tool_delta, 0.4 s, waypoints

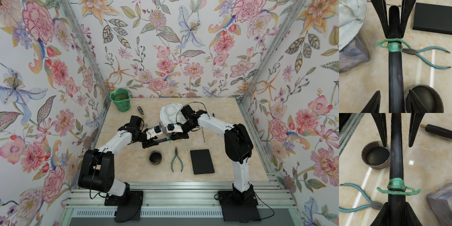R 24 786 449, -68 71 -19, -25 2 97, 22. L -82 781 423, 69 71 17, 25 -1 -97, 37. Camera 901, 0 77 64, 100 0 0

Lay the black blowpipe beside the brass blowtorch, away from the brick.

R500500500500500500478 L497499507500498499499
